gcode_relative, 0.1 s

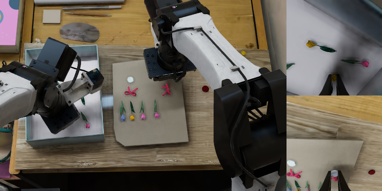R 352 -35 41, 0 0 -100, 37 -93 0, 14. L 224 171 17, 11 -11 -99, -71 -71 0, 10. Camera 2 0 851, 34 1 -94, 18 -98 6

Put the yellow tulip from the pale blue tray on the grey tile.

T1 G91 G1 X-0.3 Y-0.2 Z-2.7 A0.0 B0.0 C0.0 S10.5
T2 G91 G1 X0.0 Y0.0 Z0.0 A0.0 B0.0 C0.0 S0.0
